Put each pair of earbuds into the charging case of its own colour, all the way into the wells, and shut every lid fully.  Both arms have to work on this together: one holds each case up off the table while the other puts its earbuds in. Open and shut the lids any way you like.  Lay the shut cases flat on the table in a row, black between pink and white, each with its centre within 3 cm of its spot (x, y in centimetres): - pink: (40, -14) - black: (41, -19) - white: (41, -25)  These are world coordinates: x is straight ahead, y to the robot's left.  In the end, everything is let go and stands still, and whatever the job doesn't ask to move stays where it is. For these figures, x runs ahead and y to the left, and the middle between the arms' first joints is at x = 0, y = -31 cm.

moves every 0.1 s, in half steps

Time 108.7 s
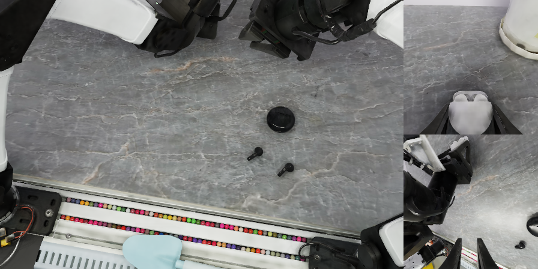C564 R519633357450581532577558474021 L501666402517560578598499479049

L487524476494498503490
L489526472494498503490
L490528469495498505490
L495520474
L495522474
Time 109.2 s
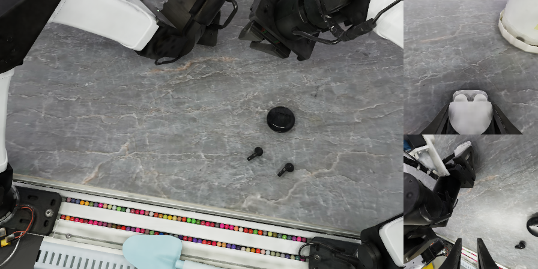C564 R519634357450581532577558474021 L502668399518561577598498479049

L490526478
L486528478499496504490
L482532481499496506490
L482534481497496507490
L481534483498496509490
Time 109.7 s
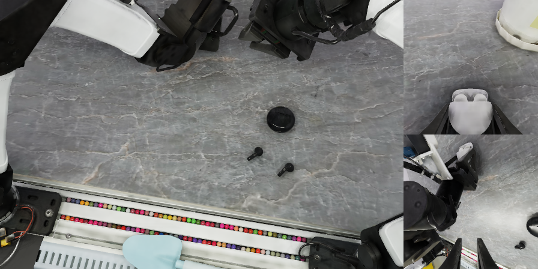C564 R519634357450581532577558473021 L503669397519560578598497479049

L481538483496496509490
L481534485496496509490
L481530487496496509490
L481524487498496509490
L481518487497496507490
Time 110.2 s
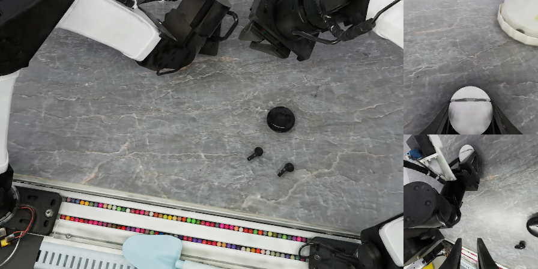C564 R519634357450581532577558473021 L502672396518561577598497479049

L482518489497496507490
L484516491497496507490
L486512492499498506490
L491508494
L491508494
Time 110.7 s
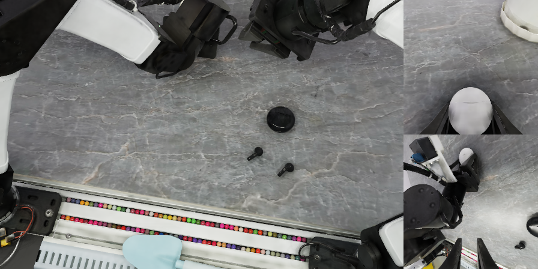C564 R519634357450581532577558473021 L501673396517561577598499480049

L493508495
L493508495
L493508497
L495508497
L495508497
L495508497
L495508497
L495508497
L495508495
L497508494
L497508494
L497506496
L497506496
L497506496
L497504496
L497504496
R525500512500506500500 L499506496498500500514
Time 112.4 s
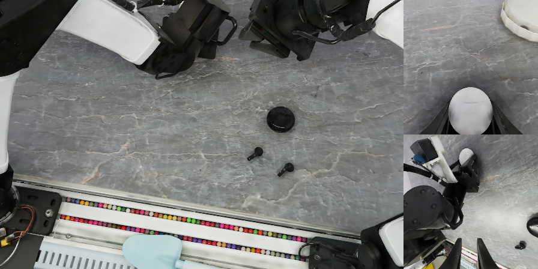C564 R520634357450581532577558473021 L501673396516561578598499480049

R551500521500510500500 L501504496498500500512
R584500535500526500500 L500500498498500500511
R599500538500538500500 L500496498
R596502533500540500500 L497484486
R589502528500538500500 L496474476
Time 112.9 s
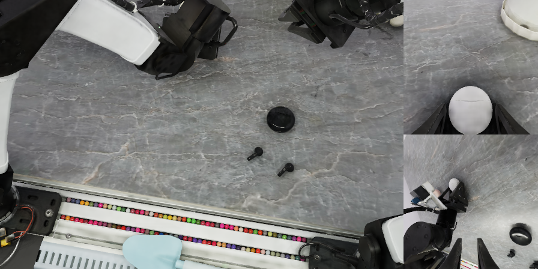C564 R535633365457580541570559459021 L501673395516561578598500480060

R573502519500526498500 L492456467
R559502513500514498500 L498440466
R533502504 L511426461
R514502499 L526410463507498493500
R499502494 L554404441510496488500
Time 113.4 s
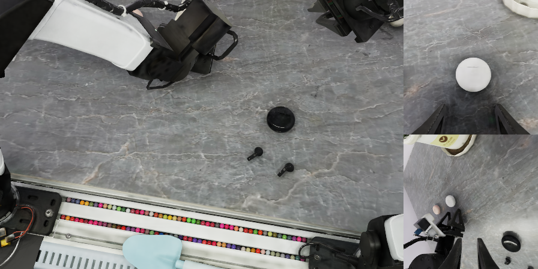C564 R547633369463580547563559449021 L498671383513569572597506477060

R497502494 L575402423512494486500
R497502493 L600406404509494484500
R497502493 L606412395507492482500
R497502494 L604426393503488483500
R497502494 L597448390500486488500
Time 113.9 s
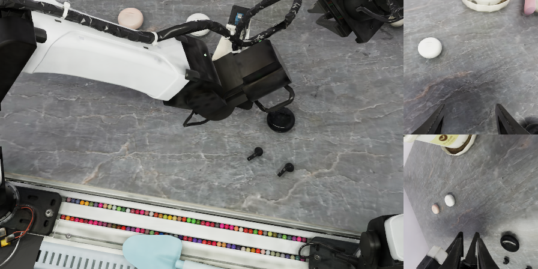C564 R547634369463581546564558450021 L515661361517570570596504472060

R497500496 L585472399499486492500
L574478407499486494500
L565480425500486492500
L564480439504488491500
L553490466506490489500
